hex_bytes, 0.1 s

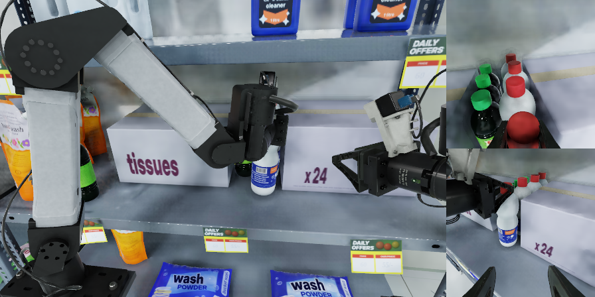R 222 225 412, -42 22 88, 90 -1 43, 56. L 100 203 576, 31 8 95, 95 4 -32, 30. Camera 410, -2 43 90, 100 4 0

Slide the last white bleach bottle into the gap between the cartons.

8008087FF80080080062B7D37F98217FD7F0812FFF
